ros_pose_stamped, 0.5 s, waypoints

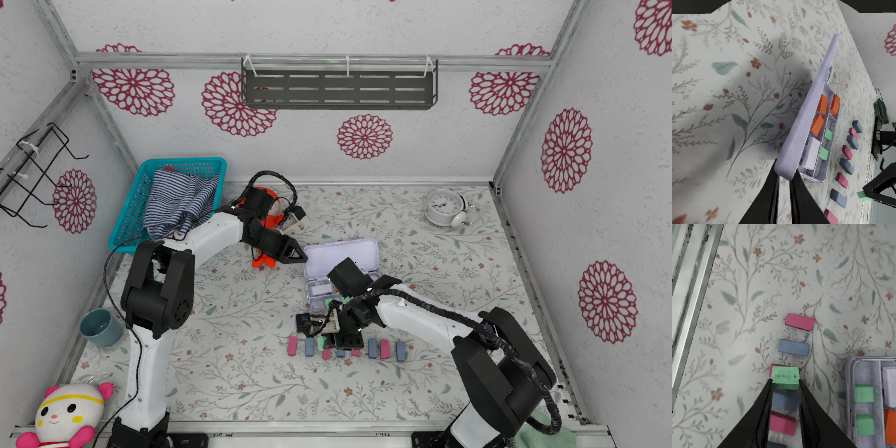R 210 -34 62, -6 50 -86, 99 16 2, 26. L 431 32 63, 1 -72 -69, -64 -53 55, 11. Camera -111 -50 875, 63 -1 -78, -1 -100 0
right_pose: {position: {x: 0.2095, y: -0.0339, z: 0.0621}, orientation: {x: -0.624, y: -0.736, z: -0.177, w: 0.194}}
right_gripper: {position: 0.0263}
left_pose: {position: {x: 0.4307, y: 0.0318, z: 0.0631}, orientation: {x: 0.865, y: -0.313, z: 0.136, w: 0.368}}
left_gripper: {position: 0.0108}

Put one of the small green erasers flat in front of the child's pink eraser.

right_pose: {position: {x: 0.1545, y: 0.0487, z: 0.0529}, orientation: {x: -0.636, y: -0.614, z: -0.339, w: 0.322}}
right_gripper: {position: 0.0157}
left_pose: {position: {x: 0.4307, y: 0.0318, z: 0.0629}, orientation: {x: 0.865, y: -0.313, z: 0.136, w: 0.368}}
left_gripper: {position: 0.0059}
